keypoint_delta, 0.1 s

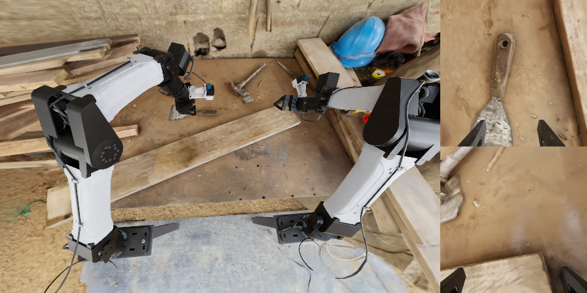R 323 530 483, -41 71 57, 91 35 22, 95. L -102 473 406, 24 95 20, 14 17 -97, 54. Camera 563, 2 90 43, 100 -3 0

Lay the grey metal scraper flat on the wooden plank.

R500500500500500500500500500 L504520535509497491526493501
